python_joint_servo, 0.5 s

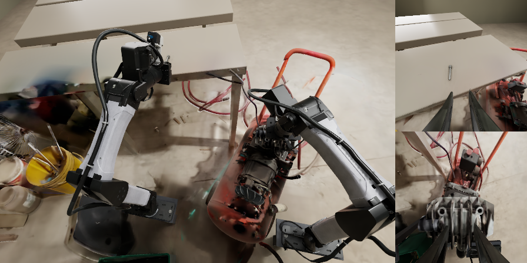R joints 37 95 101 -82 16 33, 298 -141 701, 36 -6 -93, 3 -100 7, 41. L joints -7 83 100 -45 -2 -1, 416 271 858, 89 -6 -46, -7 -100 -1, 26. Camera -86 8 1343, 47 18 -87, 20 -98 -9
right.servo_j([0.645, 1.652, 1.762, -1.423, 0.276, 0.573])
right.gripper.move(0.041)
left.servo_j([-0.115, 1.445, 1.737, -0.781, -0.031, -0.014])
left.gripper.move(0.026)

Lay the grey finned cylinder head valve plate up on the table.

right.servo_j([0.981, 1.556, 1.697, -1.416, 0.735, 0.311])
right.gripper.move(0.000)
left.servo_j([-0.291, 1.384, 1.766, -0.968, 0.101, 0.186])
